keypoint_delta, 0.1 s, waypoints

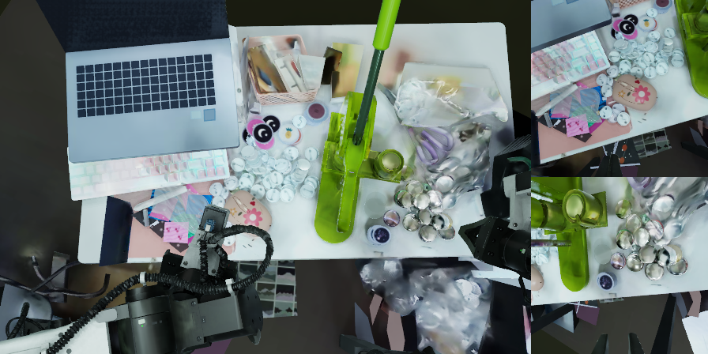R 331 770 107, -32 87 37, 88 42 -21, 15. L -86 732 80, 11 76 64, 96 9 -27, 0. Camera 954, 0 97 25, 100 0 0

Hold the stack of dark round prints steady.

R504526497473481503476493502 L549517479508483518499483519
